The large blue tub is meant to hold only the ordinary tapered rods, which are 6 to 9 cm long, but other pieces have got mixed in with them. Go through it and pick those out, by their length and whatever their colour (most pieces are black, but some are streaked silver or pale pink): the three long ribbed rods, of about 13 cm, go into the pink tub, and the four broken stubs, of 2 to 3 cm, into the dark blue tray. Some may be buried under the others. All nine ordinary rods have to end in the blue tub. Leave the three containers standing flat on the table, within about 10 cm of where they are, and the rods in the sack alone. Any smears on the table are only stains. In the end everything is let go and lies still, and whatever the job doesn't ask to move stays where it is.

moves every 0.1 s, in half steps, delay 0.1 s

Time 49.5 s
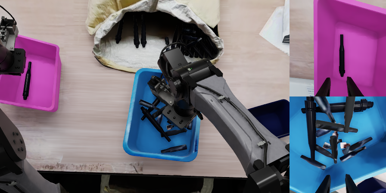C568 R526682305505600501566496575026 L405677342486597522599514502029

R490488502496494513500
R490488502496496513500
R490488502496496511500
R490492500497498509500
R493498497
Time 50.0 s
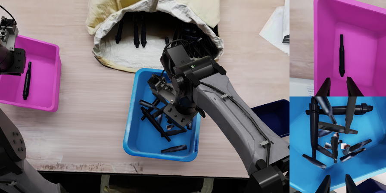C568 R525680306501600500564500577026 L405677342486597522599514502029

R497502496
hold
hold
hold
hold
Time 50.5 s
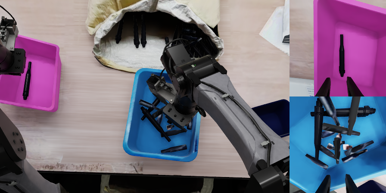C568 R524680305499600499564501577026 L405677342486597522599514502029

R493508507491500506500
R486514514484498511500
R484532513484498513500
R486540502487498510500
R487540492493496507500
R489536494495496507500
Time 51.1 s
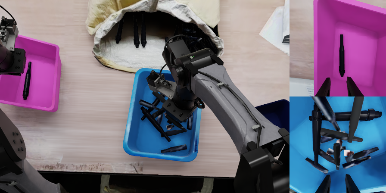C568 R523684307495599491564510576026 L405677342486597522599514502029

R489538496
R490536502
R492534503
R492532503
R492530503
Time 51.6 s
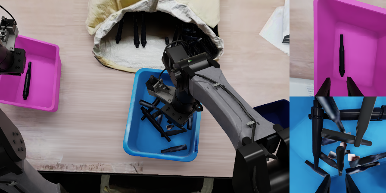C568 R522689306493599488563513576026 L405677342486597522599514502029

R492528503
R492528503
R492524503
R492520501
R492516503
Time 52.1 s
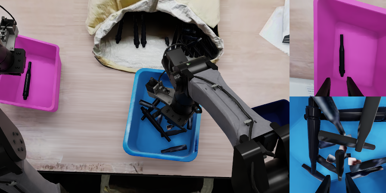C568 R522692306493599488563513576026 L405677342486597522599514502029

R494514501
R494514501
R494514499
R494512499
R494506501
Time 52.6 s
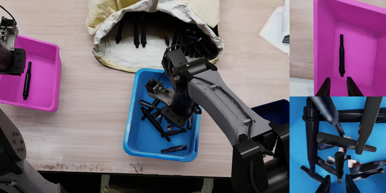C568 R522693306493599489563513576026 L405677342486597522599514502029

R496502503
hold
hold
R500506498
R500512498
R499518496
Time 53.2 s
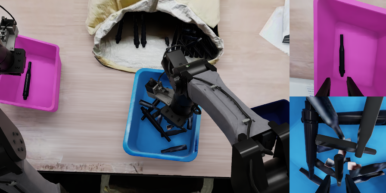C568 R522694306492599490563513576026 L405677342486597522599514502029

R500516498
R498514498
R496514501
R498510500
R498506498
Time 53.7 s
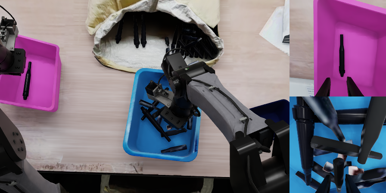C568 R522697306492599489563513576026 L405677342486597522599514502029

hold
hold
hold
R498500498500500500474
R498500498500500500474
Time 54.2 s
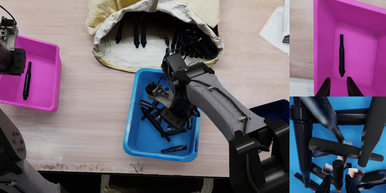C568 R522698306492599489563513576020 L405677342486597522599514502029

R498498498500500500487
R498498498500500500487
R498498498500500500487
R500482500
R502464502
R487436494502498498490
R473410484504494497490
R444416465511484494490
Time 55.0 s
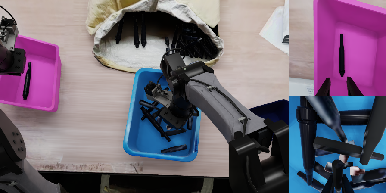C568 R519695306492599489561513578014 L405677342486597522599514502029

R426428445514478490490
R423456438518476487490
R430482443520480487490
R464516467518492487490
R487536494517502491490
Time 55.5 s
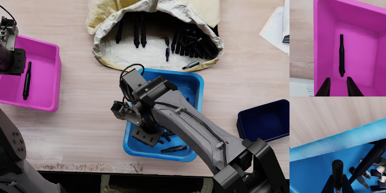C568 R501692290498600491543509590014 L405677342486597522599514502029

R501530518518508497490
R507522531518510497490
R505510530516508497490
R505500528514508498490
R508498523510508496514
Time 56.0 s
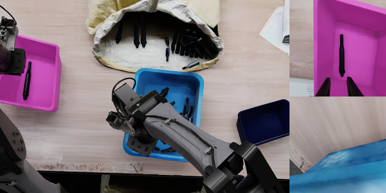C568 R500697290498600494544506590014 L405677342486597522599514502029

R509498521510508496514
R509498521510506496512
R509498519507506495500
R510498514507506495500
R510498513506504497500
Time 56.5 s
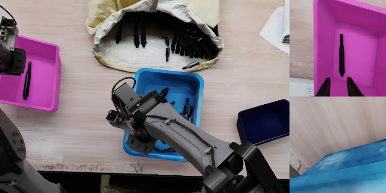C568 R500697291499600497545504589026 L405677342486597522599514502029

R508482509
R505468505
R505432503500512498500
R505394503498520498500
R518386511497544494500
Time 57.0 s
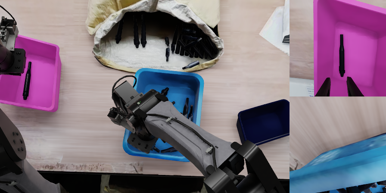C568 R500693294500600499550501587026 L405677342486597522599514502029

R538400510492564491500
R562430506486580488519
R570452507482588487519
R568472507480588487510
R562486508478586489500
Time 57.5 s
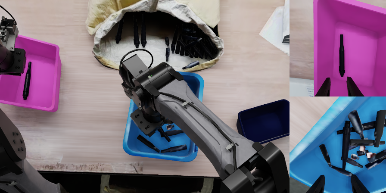C568 R507680301501600497580501560044 L405677342486597522599514502029

R554496505476574492500
R547500504479564495500
R532502499482544499500
R519504493484528503500
R504500487487514504500
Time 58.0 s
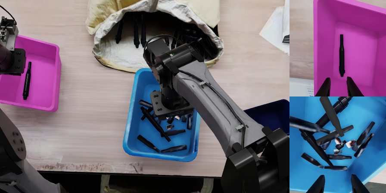C568 R518681306504599490598498522044 L405677342486597522599514502029

R495496485488508504500
R493494483488504504500
R491494483488502504500
R491494483488500504500
R491494483490500504500
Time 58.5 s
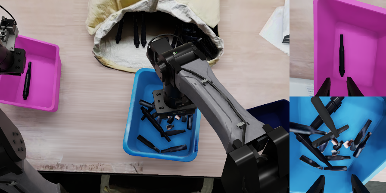C568 R519682307504599489599498517044 L405677342486597522599514502029

R493494485492500503500
R496496487494500503500
R497496492
R497498496
hold
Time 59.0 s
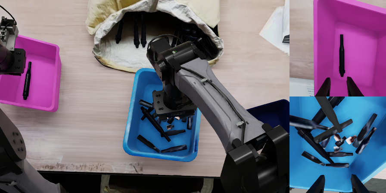C568 R518681304502599484599501517044 L405677342486597522599514502029

hold
hold
R500516502500500500493
R502534502500500500493
R502546500500500500495
R500556502
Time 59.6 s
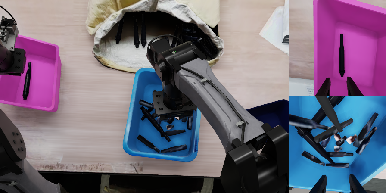C568 R519682304502599484599501517038 L405677342486597522599514502029

R499552506
R496546511
R498542511
R498538511
R499538508
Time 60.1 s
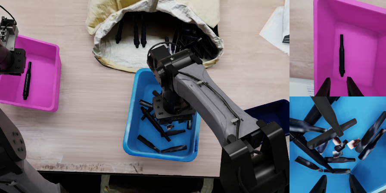C568 R519688304502599483599500516038 L405677342486597522599514502029

R499538506
R501538506
R501532506
R499526506
R501520504
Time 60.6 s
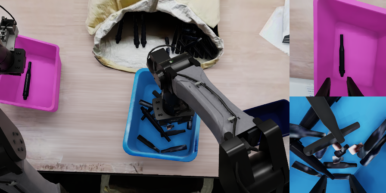C568 R518691304502599483599500516038 L405677342486597522599514502029

R501520504
R501520504
R501518504
R502516502
R500510502
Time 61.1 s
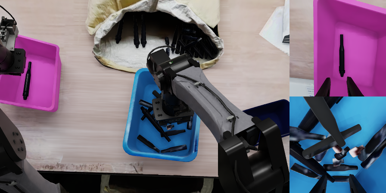C568 R518693304502599484599501516038 L405677342486597522599514502029

R500504502
hold
hold
hold
R502512500
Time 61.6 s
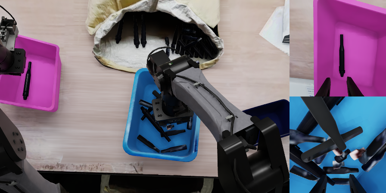C568 R518694304502599484599501516038 L405677342486597522599514502029

R502522500
R502528500
R500526500
R498518502
R498516502
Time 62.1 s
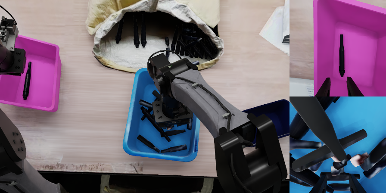C568 R519698304502599484599500516038 L405677342486597522599514502029

R498516502
R500520500
R500516500
R500510500
R500504502
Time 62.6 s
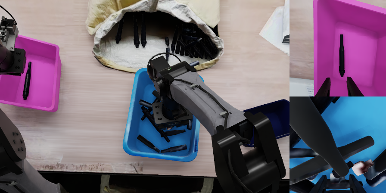C568 R519701304502599484599501516038 L405677342486597522599514502029

hold
hold
hold
hold
R500502498500498500462 L510498496500500500510
R500502500500500500462 L519496493500502500510
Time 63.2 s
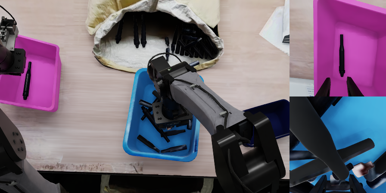C568 R518701304502599484599501516030 L405677342486597522599514502031

R500500500500500500479 L545494480500498500506
R500500500500500500479 L571484474502494500500
R500500500500500500478 L600470465506486501500
L610454464511480502500
R500484500 L613456457511472502500
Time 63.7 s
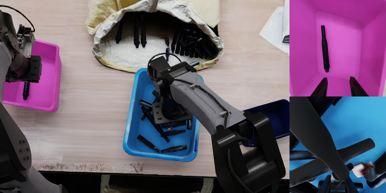C568 R518701304502599484599501516022 L419680337490598518599510500039

R500470500 L610464454509464503500
R500426500 L607476446504458501500
R500384500 L606480440504456499500
R512362500502498500490 L605480436504452499500
R527360491 L603480434504450499500
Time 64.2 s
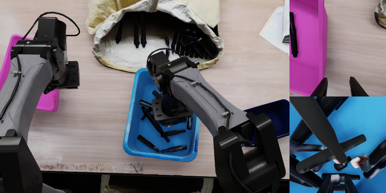C568 R518695306502599484599501516022 L445677330490597520599508513039

R576388481502496500490 L601482435504448499500
R614410481504494499490 L598486433502448500500
R651436481508490501490 L594488432502448500500
R665454479510486498490 L593488434502448500500
R666466485514480498490 L593490438504448501500
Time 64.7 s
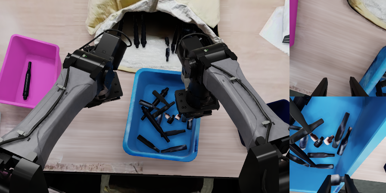C568 R539682304499599484599504514022 L475677318491598519594502534039

R662472502522476498490 L594490442505448503500
R662476510526474498490 L597494450505452503500
R664478513526472498490 L598494455507454503500
R660482514526472496490 L587496459507458505500
R656486515523472494490 L579498463507462507500
